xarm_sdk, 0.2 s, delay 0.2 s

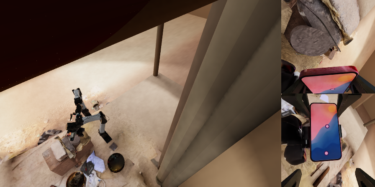R 186 -12 452, 78 34 -52, 62 -52 59, 92. L 277 101 437, 44 -38 -81, 65 -49 58, 73. Camera 201 1102 1818, -47 -48 -74, -72 70 0
right.set_servo_cartesian([186.4, -12.0, 452.3, 131.5, -37.7, 84.9])
right.set_gripper_position(850)
left.set_servo_cartesian([276.5, 100.6, 436.8, 144.3, 1.8, 51.9])
left.set_gripper_position(672)

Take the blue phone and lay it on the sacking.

right.set_servo_cartesian([210.1, -0.4, 432.3, 131.9, -36.3, 86.9])
left.set_servo_cartesian([276.4, 100.6, 436.7, 144.2, 1.8, 51.9])
left.set_gripper_position(295)
